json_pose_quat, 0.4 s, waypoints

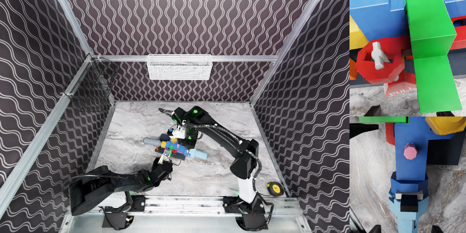R 254 -24 197, 1 0 -100, 96 -28 1, 45. L 223 104 52, 79 -22 -58, -33 -94 -9, 53. Camera -104 45 890, 62 1 -79, 1 -100 0
{"right": {"position": [0.254, -0.024, 0.197], "rotation": [0.003, 0.800, 0.600, 0.001], "gripper": 0.045}, "left": {"position": [0.223, 0.104, 0.052], "rotation": [0.039, 0.872, -0.167, 0.459], "gripper": 0.053}}

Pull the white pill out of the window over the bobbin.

{"right": {"gripper": 0.044}, "left": {"position": [0.233, 0.106, 0.055], "rotation": [0.053, 0.857, -0.087, 0.505], "gripper": 0.052}}
